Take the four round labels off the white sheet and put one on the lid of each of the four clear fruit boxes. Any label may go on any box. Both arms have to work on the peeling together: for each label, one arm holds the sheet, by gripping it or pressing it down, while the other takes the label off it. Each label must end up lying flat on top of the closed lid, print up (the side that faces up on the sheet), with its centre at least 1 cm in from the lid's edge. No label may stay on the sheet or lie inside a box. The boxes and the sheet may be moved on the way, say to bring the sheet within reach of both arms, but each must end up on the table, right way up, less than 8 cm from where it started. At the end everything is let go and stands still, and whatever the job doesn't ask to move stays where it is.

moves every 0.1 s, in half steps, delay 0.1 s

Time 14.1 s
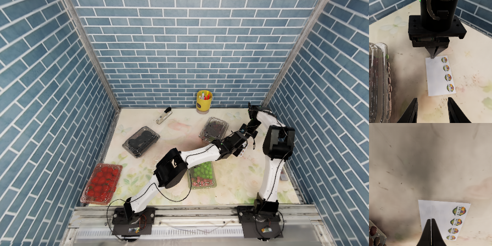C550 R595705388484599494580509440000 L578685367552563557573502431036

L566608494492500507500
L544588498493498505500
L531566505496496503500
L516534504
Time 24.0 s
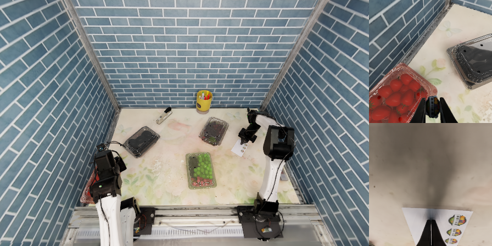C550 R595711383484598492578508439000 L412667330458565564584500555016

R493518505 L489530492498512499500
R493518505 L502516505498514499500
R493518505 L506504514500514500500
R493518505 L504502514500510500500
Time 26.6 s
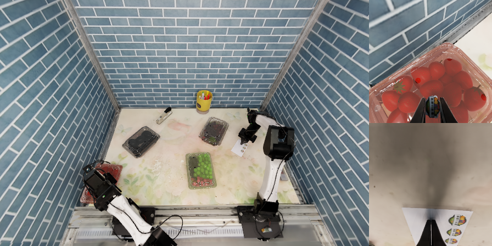C550 R595711383484598492578508438000 L395687316442566548564501577017

R493518505 L501496503
R493518505
R493518505
R493518505
R493518505
R493518505
R493518505
R493518505
R493518505
R493518505
R493518505 L500504500
R493518505 L500510500
R493518505 L500510500500500500520
R493518505 L501510498501500498520
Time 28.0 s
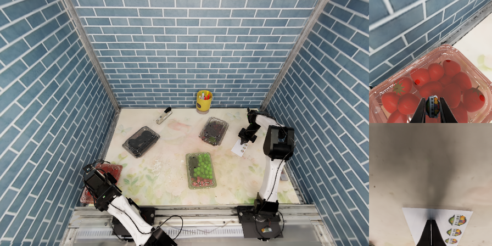C550 R595711383484598492578508438000 L395687316442565549565501576020

R493518505 L501508498501500498512
R493518505 L501508498
R493518505 L503508499
R493518505 L503508499
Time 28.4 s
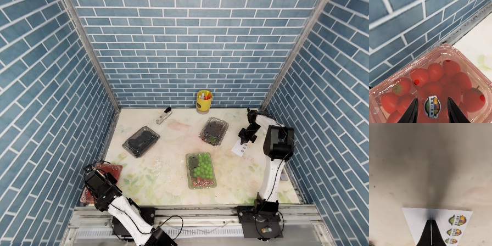C550 R595711383484598492578508438000 L395687316442565549565501576036

R493518505 L503486499
R493518505 L503462499
R493518505 L517444502
R493518505 L531432505
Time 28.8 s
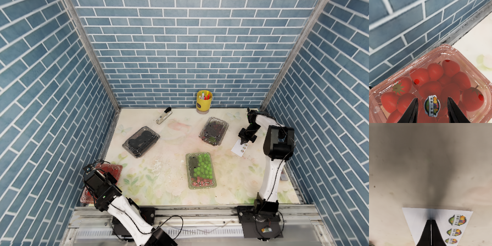C550 R595711383484598492578508438000 L395685316442565549565500576036

R493518505 L545438505
R493518505 L548448496496492495500
R493518505 L526468484496486495500
R493518505 L506484476495482497500
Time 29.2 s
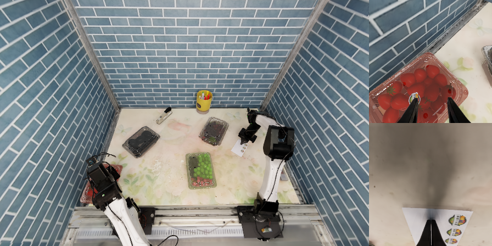C550 R595711383484598492578508438000 L403675321446564555571500570036

R493518505 L493498471495480497500
R493518505 L493496478496484498500
R493518505 L494492486498488499500
R493518505 L497490489500492500500
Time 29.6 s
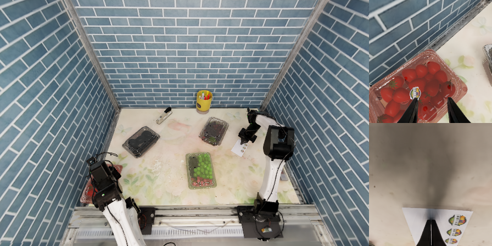C550 R595711383484598492578508438000 L403675319444566551567500574036

R493518505 L497490492
R493518505 L497492496
R493518505 L499496497
R493518505
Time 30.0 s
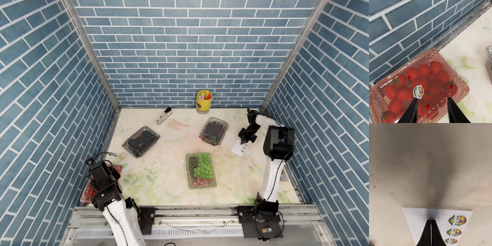C550 R595711383484598492578508438000 L403674318443566549566500576036

R493518505
R493518505
R493518505
R493518505
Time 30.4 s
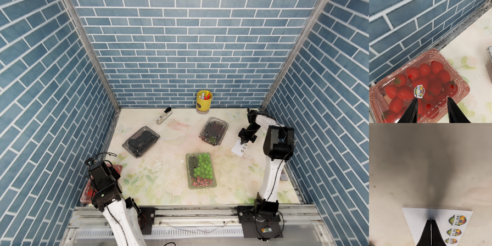C550 R595711383484598492578508438000 L403674318443566549565500576036

R493518505
R493518505
R493518505
R493518505
R493518505 L517498524500506500500
R493518505 L533498545502512501500
R493518505 L553500562502518501500
R493518505 L554504560502512501500
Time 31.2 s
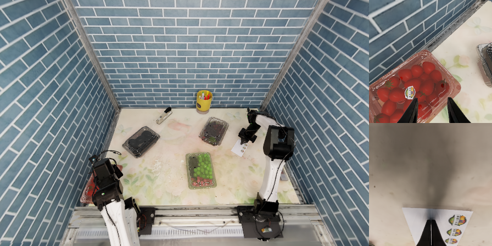C550 R595711383484598492578508438000 L407674322447566554572500570036

R493518505 L558500553504508502500
R493518505 L560496550508504502500
R493518505 L571496546510506503500
R493518505 L579498544510506503500
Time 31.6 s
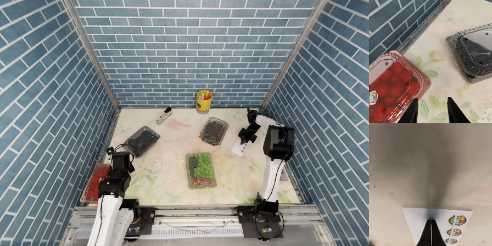C550 R595711383484598492578508438000 L421675332457567561582500557036

R493518505 L598500545510510503500
R493518505 L611498547511512501500
R493518505 L625498550513516500500
R493518505 L633498552514518499500
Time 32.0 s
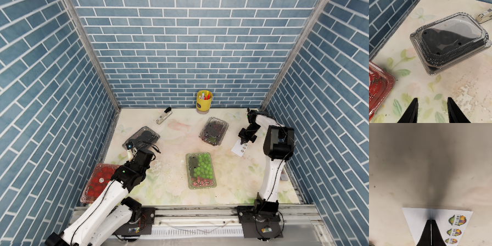C550 R595711383484598492578508438000 L441676339468567567591501542036

R493518505 L640498556516522499500
R493518505 L648496558517526498500
R493518505 L652496559517528498500
R493518505 L656494560515530497500
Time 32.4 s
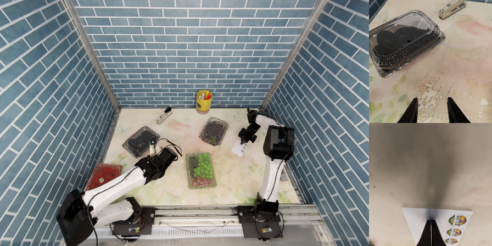C550 R595711383484598492578508438000 L466678347480565573597501526036

R493518505 L660498557514534499500
R493518505 L664502554513536500500
R493518505 L668508545511540501500
R493518505 L674510542509542500500
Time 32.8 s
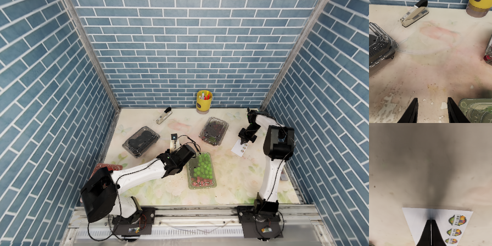C550 R595711383484598492578508438000 L491679356495561579600498508036

R493518505 L679514533508546502500
R493518505 L680518527508546502500
R493518505 L680524522505548503500
R493518505 L679526520505548503500
